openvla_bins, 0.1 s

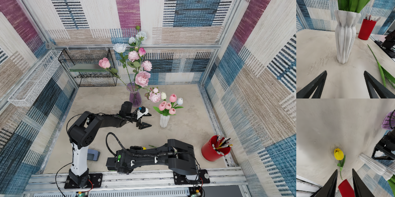R -46 308 745, 23 3 97, 3 -100 2, 32. L 13 149 866, 96 19 19, 0 72 -70, 82. Camera 857, -1 -62 -79

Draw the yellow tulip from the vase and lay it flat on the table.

128 126 126 128 128 128 90 128 128 128 128 128 128 230
